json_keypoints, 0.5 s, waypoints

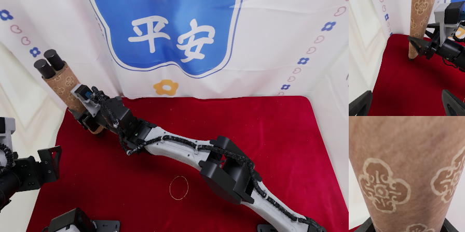R 347 333 208, 48 88 -1, 88 -48 0, 65. L 149 339 302, 76 11 -65, 14 -99 1, 94. Camera 5 11 718, 50 5 -86, 3 -100 -4
{"right": {"points": [289.2, 228.1, 210.0, 309.6, 353.8, 208.6, 384.3, 312.7, 208.2]}, "left": {"points": [58.8, 326.4, 379.2, 157.6, 282.8, 301.9, 141.1, 395.6, 301.2]}}

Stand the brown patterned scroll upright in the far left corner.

{"right": {"points": [289.4, 225.9, 209.4, 315.9, 347.5, 221.0, 377.5, 313.5, 222.5]}, "left": {"points": [58.8, 326.4, 379.1, 157.6, 282.7, 301.8, 141.1, 395.5, 301.1]}}
